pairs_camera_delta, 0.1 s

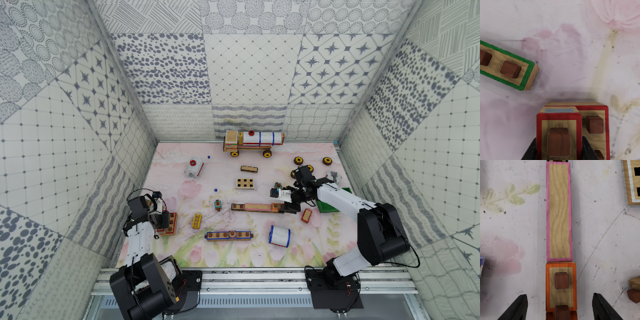R 185 202 887, -52 45 72, 8 -82 57, 55. L -343 258 866, -4 16 99, 100 -6 5, 31. Camera 894, 0 -63 -78

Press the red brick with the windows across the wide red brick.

R: position x=+0 y=+0 z=+0 rotation rx=+0.0 ry=-0.1 rz=+0.0 | L: position x=+2 y=+7 z=+1 rotation rx=-1.5 ry=+0.1 rz=-0.3 grip=-31
